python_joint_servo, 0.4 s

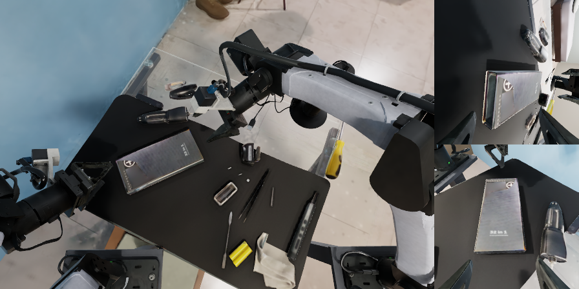R joints 36 138 114 -49 -54 -68, 334 106 90, -35 76 -55, 92 40 -2, 69. L joints 44 70 28 -41 51 0, 217 341 73, 60 -48 -64, 37 -53 76, 69. Camera 118 85 587, 32 -2 -95, -1 -100 2
right.servo_j([0.637, 2.412, 1.989, -0.858, -0.946, -1.183])
right.gripper.move(0.069)
left.servo_j([0.773, 1.222, 0.494, -0.710, 0.882, 0.002])
left.gripper.move(0.069)

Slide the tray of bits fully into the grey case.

right.servo_j([0.619, 2.362, 1.952, -0.853, -0.938, -1.171])
right.gripper.move(0.070)
left.servo_j([0.781, 1.185, 0.530, -0.733, 0.940, 0.022])
left.gripper.move(0.070)
